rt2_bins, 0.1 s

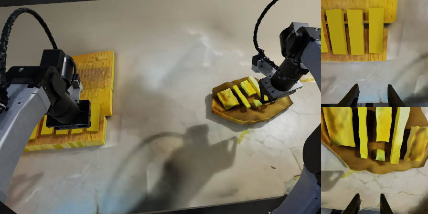R 374 -354 134, 8 -3 -100, 26 -96 5, 31. L 343 209 151, 17 -3 -98, -5 -100 2, 44. Camera 23 22 707, 53 -6 -84, -12 -99 0

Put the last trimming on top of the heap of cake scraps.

0 126 129 129 128 127 128 170 128 128 128 128 128 128 135
